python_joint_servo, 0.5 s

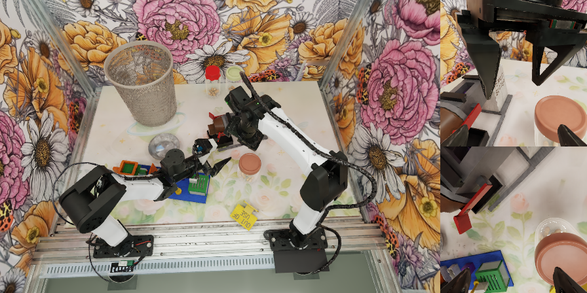R joints 33 99 95 -72 2 63, 309 -112 192, 23 10 -97, -49 -85 -21, 78. L joints -47 93 33 56 13 9, 275 -43 182, 50 -86 -7, -86 -49 -13, 83. Camera -155 -19 937, 51 -2 -86, -4 -100 0
right.servo_j([0.580, 1.720, 1.651, -1.262, 0.030, 1.105])
right.gripper.move(0.078)
left.servo_j([-0.814, 1.627, 0.570, 0.975, 0.231, 0.149])
left.gripper.move(0.083)

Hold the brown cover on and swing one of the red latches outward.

right.servo_j([0.536, 1.829, 1.763, -0.996, 0.002, 0.367])
right.gripper.move(0.065)
left.servo_j([-0.432, 1.899, 0.998, 0.615, 0.748, 0.353])
left.gripper.move(0.070)
